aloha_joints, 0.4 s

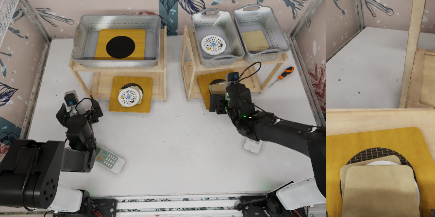R joints 24 93 39 12 17 14, 387 -190 57, 77 2 -64, 3 -100 1, 93. L joints -4 92 11 67 -23 -3, 354 349 95, 92 34 -21, 34 -94 -5, 93. Camera -23 50 808, 44 -1 -90, -2 -100 0
[-0.071, 1.606, 0.198, 1.177, -0.408, -0.050, 1.00, 0.415, 1.616, 0.677, 0.215, 0.299, 0.238, 1.00]

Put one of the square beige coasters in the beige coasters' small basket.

[-0.071, 1.606, 0.198, 1.177, -0.408, -0.050, 1.00, 0.393, 1.682, 0.699, 0.279, 0.259, 0.210, 1.00]
